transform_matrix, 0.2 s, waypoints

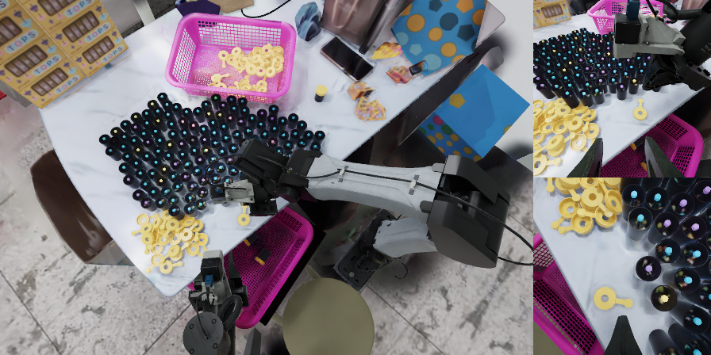R 302 -85 77, 29 39 -87, 78 -62 -1, 0. L 239 41 151, 66 -59 -45, -66 -75 1, 39. Camera 156 -1 762, 21 -23 -95, -73 -69 1
right matrix: 0.545 0.785 0.294 0.302 0.682 -0.619 0.389 -0.085 0.488 -0.012 -0.873 0.077; gripper: 0.000
left matrix: 0.344 -0.665 0.663 0.239 -0.296 -0.747 -0.595 0.041 0.891 0.008 -0.454 0.151; gripper: 0.039

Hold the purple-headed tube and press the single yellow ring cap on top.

right matrix: 0.565 0.771 0.295 0.305 0.672 -0.637 0.377 -0.081 0.478 -0.015 -0.878 0.056
left matrix: 0.342 -0.656 0.672 0.242 -0.293 -0.754 -0.588 0.037 0.893 0.004 -0.450 0.131; gripper: 0.038
